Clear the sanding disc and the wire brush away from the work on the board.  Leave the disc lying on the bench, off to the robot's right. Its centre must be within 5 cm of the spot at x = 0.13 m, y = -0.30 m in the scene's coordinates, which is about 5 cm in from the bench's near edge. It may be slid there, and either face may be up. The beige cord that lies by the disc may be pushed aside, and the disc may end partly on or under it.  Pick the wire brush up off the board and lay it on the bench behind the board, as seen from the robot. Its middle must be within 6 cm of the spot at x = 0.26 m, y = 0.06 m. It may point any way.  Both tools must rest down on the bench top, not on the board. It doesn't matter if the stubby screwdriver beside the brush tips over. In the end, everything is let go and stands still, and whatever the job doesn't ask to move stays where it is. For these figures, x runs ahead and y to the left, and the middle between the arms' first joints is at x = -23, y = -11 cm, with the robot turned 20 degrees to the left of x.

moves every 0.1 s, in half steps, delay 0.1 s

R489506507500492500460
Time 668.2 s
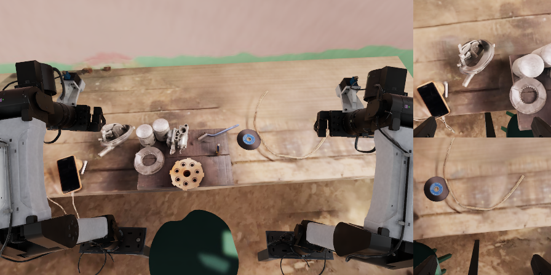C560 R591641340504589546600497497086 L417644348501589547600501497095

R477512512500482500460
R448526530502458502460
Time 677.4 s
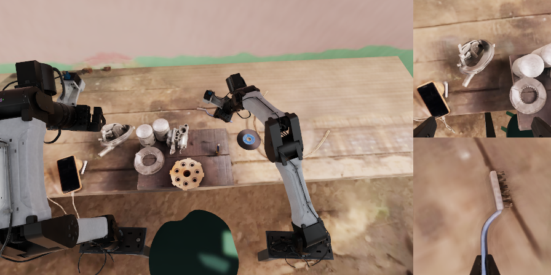C560 R510716404448582522537499593007 L417644348501589547600501497095

hold
R500496500500500502540
R502492500500500502540
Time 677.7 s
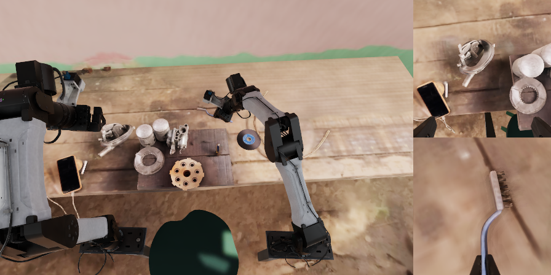C560 R510716404448582522537499593018 L417644348501589547600501497095

R506478496500500502534
R512464495500500502508
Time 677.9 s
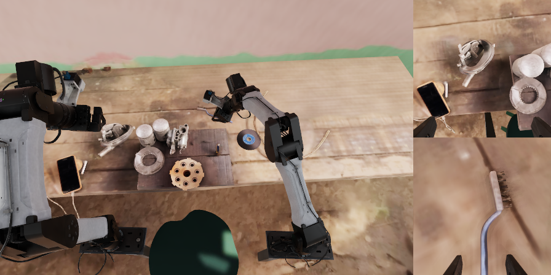C560 R510716404447582522537499593048 L417644348501589547600501497095

R535430485496514498500
R556396472492528493500
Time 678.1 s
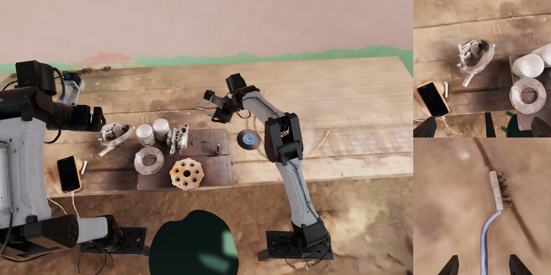C560 R510716403448583521538500592052 L417644348501589547600501497095

R588388457489552489500
R610384454493570485500
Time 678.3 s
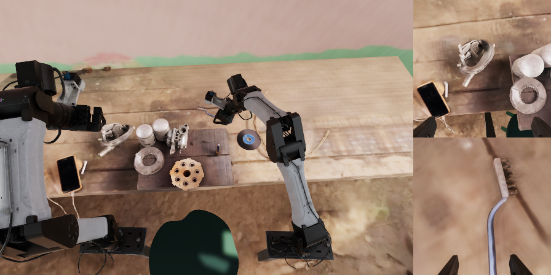C560 R515712399453586521546504589052 L417644348501589547600501497095

R622418451493580483500
R622454457493584481500
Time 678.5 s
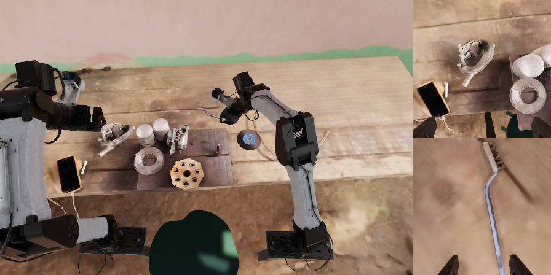C560 R524705393461589526561504579052 L417644348501589547600501497095

R601498472493574483500
R582524480495562486500
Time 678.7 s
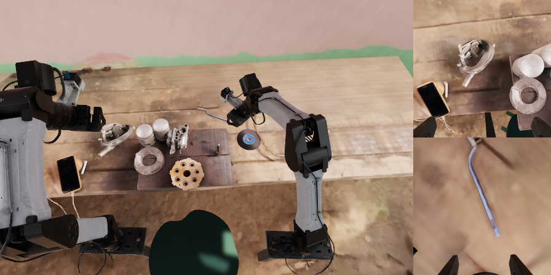C560 R532705389472592528575503566052 L417644348501589547600501497095

R553530494503540490500
R534524503508524495500
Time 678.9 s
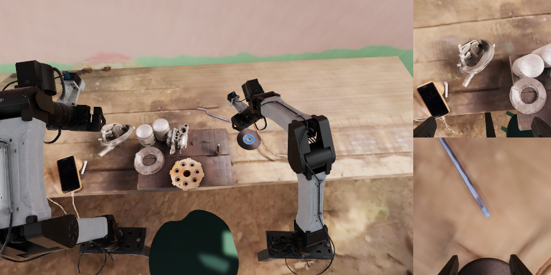C560 R536712386479594527583502556052 L417644348501589547600501497095

R519508516512514499500
R510502521514508501500
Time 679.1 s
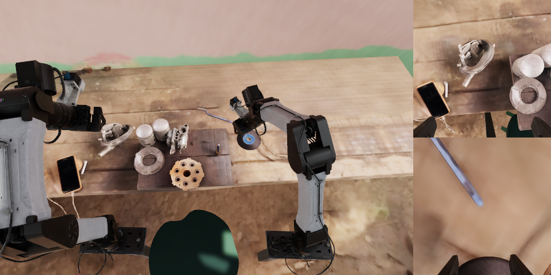C560 R538715385481594528584501554052 L417644348501589547600501497095

R509502517512506501500
R509510511508504501500
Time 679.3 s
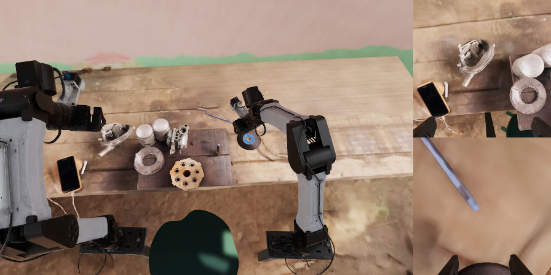C560 R537716387480593531585500553052 L417644348501589547600501497095

R511512507506504500500
R511510507
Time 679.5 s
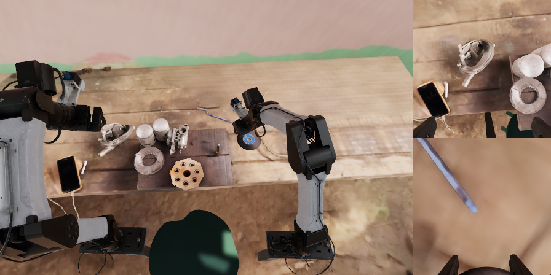C560 R537717387480593532585500552052 L417644348501589547600501497095

R512508503
R510506501
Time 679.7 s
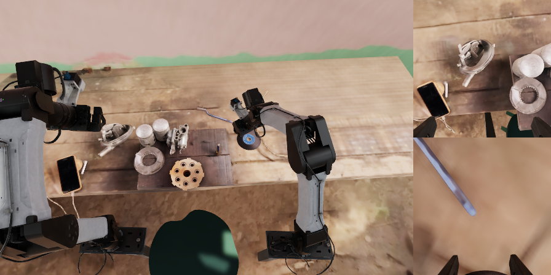C560 R537717388480592534585500552052 L417644348501589547600501497095

R512506497
R512506497
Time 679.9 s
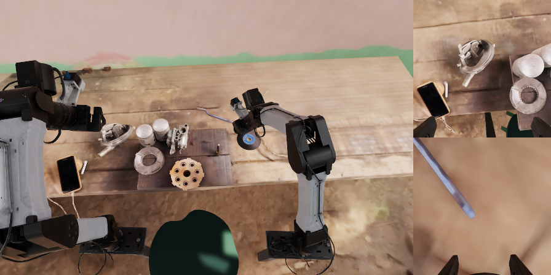C560 R537717388480592534585500552052 L417644348501589547600501497095

R512506495
R512508495
